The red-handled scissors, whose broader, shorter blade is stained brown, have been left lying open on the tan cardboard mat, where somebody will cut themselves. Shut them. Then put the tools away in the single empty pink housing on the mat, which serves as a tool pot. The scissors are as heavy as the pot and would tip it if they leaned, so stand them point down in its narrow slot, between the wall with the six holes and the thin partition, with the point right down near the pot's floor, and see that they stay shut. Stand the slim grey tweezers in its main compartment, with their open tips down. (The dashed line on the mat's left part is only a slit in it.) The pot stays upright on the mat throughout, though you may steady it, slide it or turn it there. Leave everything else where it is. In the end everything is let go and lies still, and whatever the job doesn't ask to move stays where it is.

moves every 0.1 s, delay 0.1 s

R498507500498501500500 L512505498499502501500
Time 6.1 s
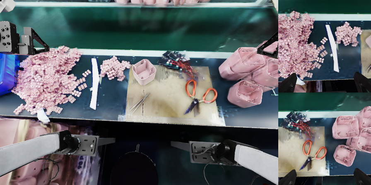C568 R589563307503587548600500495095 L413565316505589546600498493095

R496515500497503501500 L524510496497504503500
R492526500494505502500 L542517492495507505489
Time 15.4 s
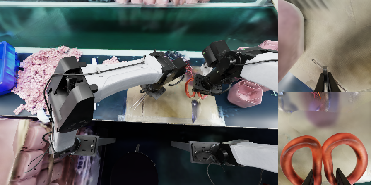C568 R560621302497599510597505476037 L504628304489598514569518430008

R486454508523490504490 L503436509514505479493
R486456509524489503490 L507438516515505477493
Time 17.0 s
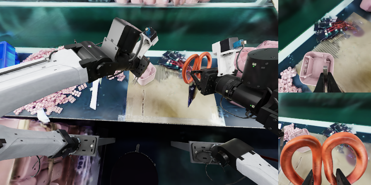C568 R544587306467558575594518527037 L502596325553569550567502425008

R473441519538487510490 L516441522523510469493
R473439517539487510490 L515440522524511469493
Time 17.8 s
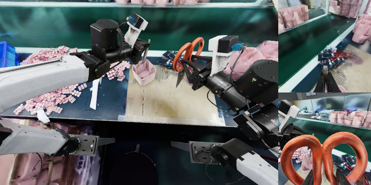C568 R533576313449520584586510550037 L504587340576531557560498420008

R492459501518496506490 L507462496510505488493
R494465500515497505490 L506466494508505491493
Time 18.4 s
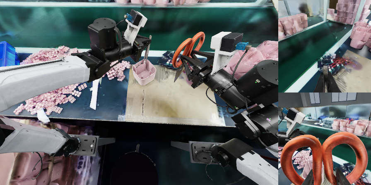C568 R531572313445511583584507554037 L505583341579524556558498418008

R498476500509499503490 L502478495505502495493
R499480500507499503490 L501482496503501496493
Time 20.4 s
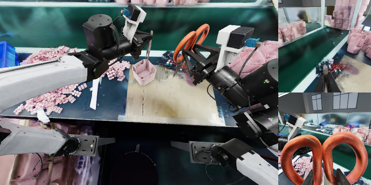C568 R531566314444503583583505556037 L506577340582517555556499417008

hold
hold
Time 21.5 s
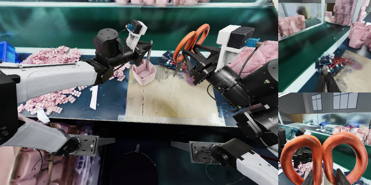C568 R531566313444503583583505556037 L507593341582520554556497417008

L502530499504499497493
L502520498505499497493
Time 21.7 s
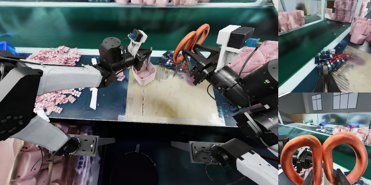C568 R531566313444503583583505556037 L507600341582521554556497417008

L501517498504499497493
L500517497503500498493
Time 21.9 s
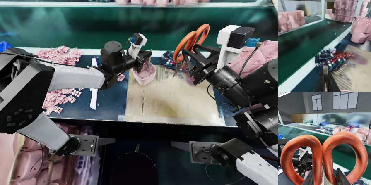C568 R531566313444503583583505556037 L507603342582519554556498417008

L500520497
L499516496
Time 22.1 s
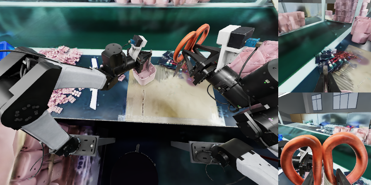C568 R531566313444503583583505556037 L508605342582517555556499417008

L498512495
L498508494500500500525
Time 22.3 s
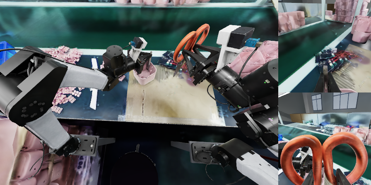C568 R531566313444503583583505556037 L508607342582517555556499417008

L498507494500500500525
L499508494500500501519
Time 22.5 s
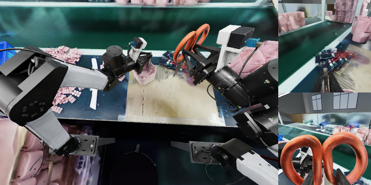C568 R531566313444503583583505556037 L508607342582516555556499417022

L498509494
L498509495
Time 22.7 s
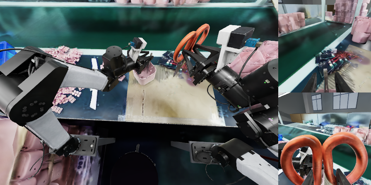C568 R531566313444503583583505556037 L507607342582516555556499417031

L500507497
L494498494
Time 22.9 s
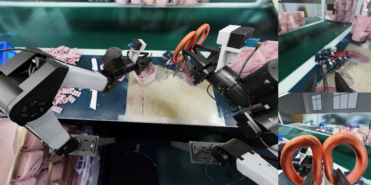C568 R531566313444503583583505556037 L507608341582517555556499417031

L488490490
L476482484
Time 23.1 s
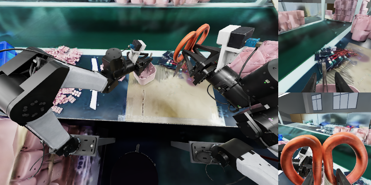C568 R531566313444503583583505556037 L506610340582518555556498417031

L468468481501500500500
R490499506 L454472479497500506500
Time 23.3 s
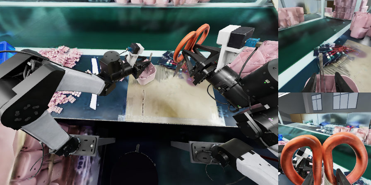C568 R531566313444503583583505556037 L502607336582519555556498417031

R481499511 L444485476492500514500
R466499520501500498490 L438504472486501520500
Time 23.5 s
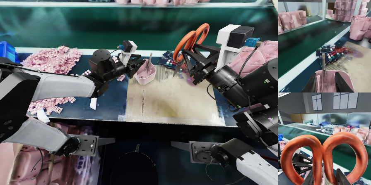C568 R529565314443503582582505556037 L496602334580520556557499418031

R459498525502501498490 L437520467482503524500
R457497529504502498490 L444531466480504524500
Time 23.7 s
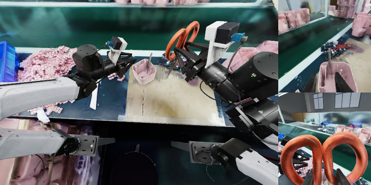C568 R521567318441506581581504559037 L483598331577529557559502420031

R458493530505504499490 L451535465479504522500
R461492532506504499490 L464531467482505517500
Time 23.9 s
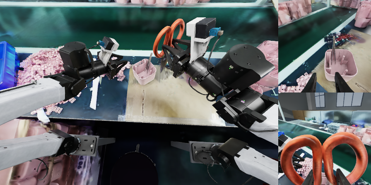C568 R515567321441506580581502559037 L476600329573539556560503420031

R463492532505504500490 L472522471486505513500
R467495532504504500490 L484511479491505508500
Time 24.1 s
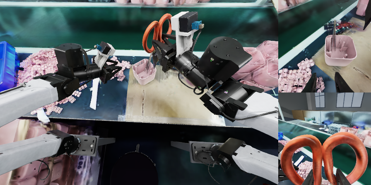C568 R507566326441506581581500559037 L471605325570549552559501419031

R469499532503503501490 L492503485494504504500
R472505529502502501490 L498497491497503501500
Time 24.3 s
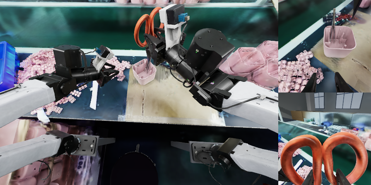C568 R501565331442504582582499558037 L468608323568555548558500419031

R474511526 L499493495
R481518517 L500490497
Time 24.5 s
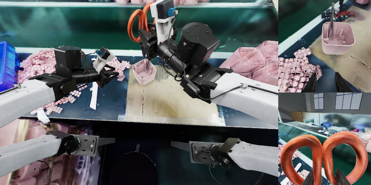C568 R496566338443504582582499557037 L468610322568557547558499418031

R487522510 L500490497
R493520504 L500490498
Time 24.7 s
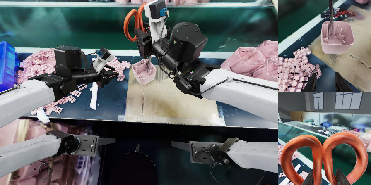C568 R494569339443504582582499557037 L468609321568557546557498418031

R495518502 L500492500
R497515500 L500496500
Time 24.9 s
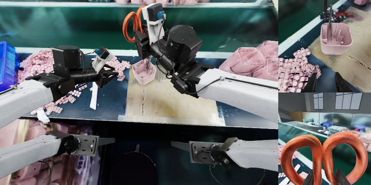C568 R493570340443503582582499557037 L468608321569556546557499418031

R498516499
R498517498
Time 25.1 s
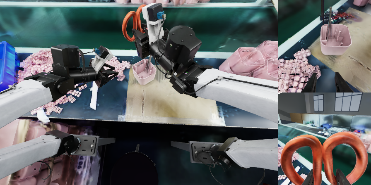C568 R493569341443501582582499557037 L468607321569556546556498417031

R498519498498501498490
R498520498497501498490
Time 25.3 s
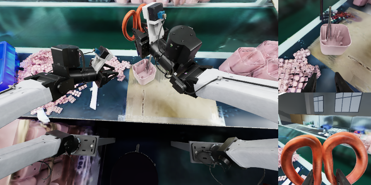C568 R493569341443500582582499557037 L468607321569556546556498417031

R499521498497501497490
R499519499497500497490
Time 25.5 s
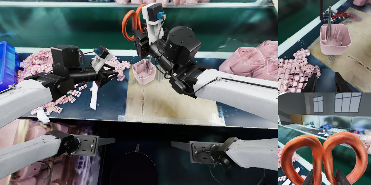C568 R492570340444500583583499556037 L468607321569556546556498417031

R500513500
R500505500
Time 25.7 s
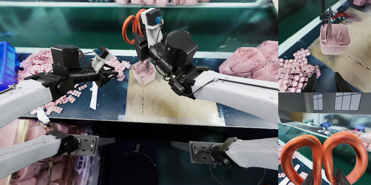C568 R492574340444503583583499556037 L468607321569556546556498417031

hold
hold
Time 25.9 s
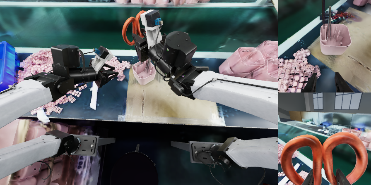C568 R492574340444503583583499556037 L468607321569556546556498417031

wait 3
R501502500
R501504500500501500490
R501509500500502500490
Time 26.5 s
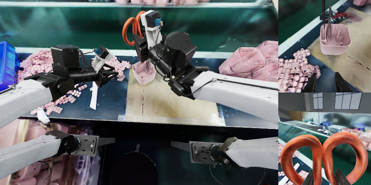C568 R492574340444503583583499556037 L468607321569556546556498417031

R501512501
R500515501500503500490
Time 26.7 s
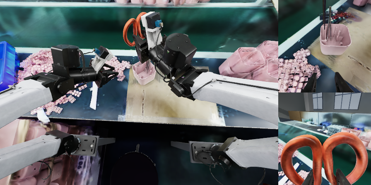C568 R493576340445503583583499555037 L468607321569556546556498417031

R500516501
R500513501
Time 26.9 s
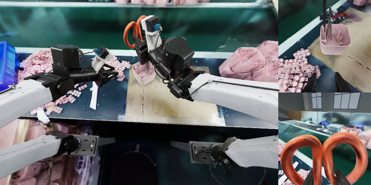C568 R493578340445504584584499555037 L468607321569556546556498417031

R500511501
R500510501
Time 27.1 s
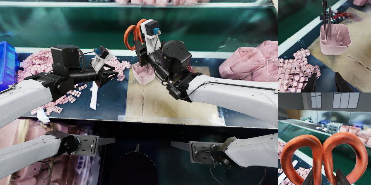C568 R493581340446504584584498554037 L468607321569556546556498417031

R500511501
R500512501
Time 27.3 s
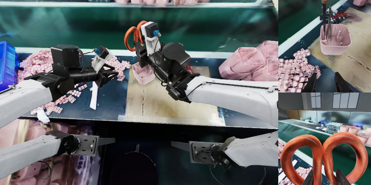C568 R493583340446504584584498554037 L468607321569556546556498417031

R499512501
R500513501
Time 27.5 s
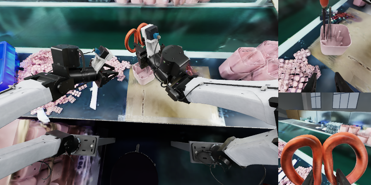C568 R493585340446503584584499554037 L468607321569556546556498417031

R500515501
R500518500
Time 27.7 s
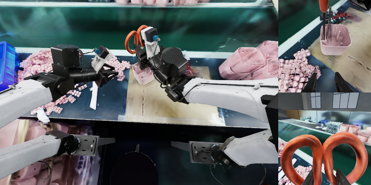C568 R493587340446504584584498554037 L468607321569556546556498417031

R500520500
R500514500
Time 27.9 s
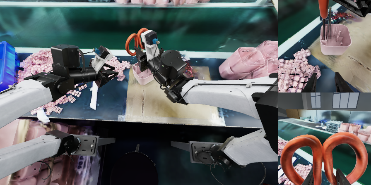C568 R493590340446504584584498554037 L468607321569556546556498417031

R500513501
R500510501
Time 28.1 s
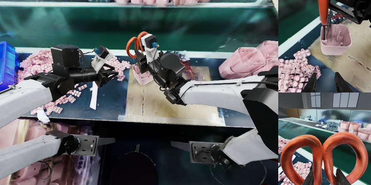C568 R493593340446504584584498554037 L468607321569556546556498417031

R500512500
R500510500
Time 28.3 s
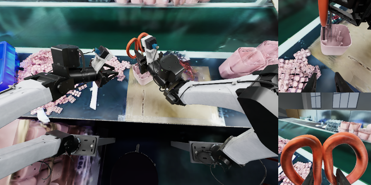C568 R493594340446504584584499554037 L468607321569556546556498417031

R500508500
R500506501
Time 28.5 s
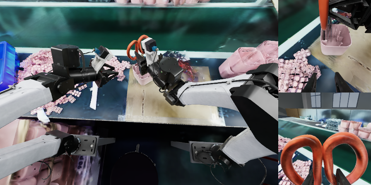C568 R493596340446504584584498554037 L468607321569556546556498417031

R500508500
R500511500
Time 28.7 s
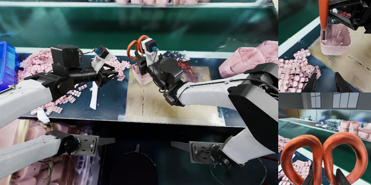C568 R493597340446503584584499554037 L468607321569556546556498417032

R500512500
R500508501
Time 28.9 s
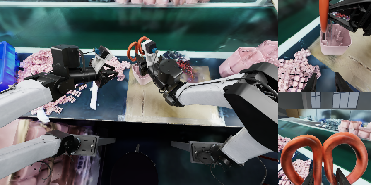C568 R493599340446503584584499554037 L468607321569556546556498417032

R500504501
R500502501
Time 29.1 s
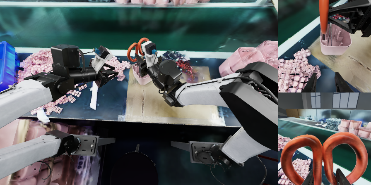C568 R493600340446503584584499554037 L468607321569556546556498417032

R500502500
R500503501
R500502501
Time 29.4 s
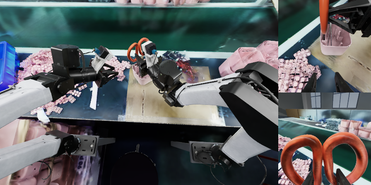C568 R493599340446503584584499554037 L468607321569556546556498417032

R500502500
R500502500
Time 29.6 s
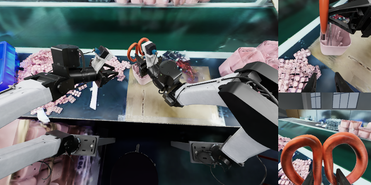C568 R493599340446503584584499554037 L468607321569556546556498417032

R500502500
R500502500
R500502500
R500502500
R500502500
R500502500
R500502500500500500514
R500502500
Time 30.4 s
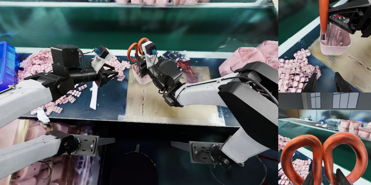C568 R493599340446502584584499554037 L468607321569556546556498417032

R500502500
R500503500499500500490
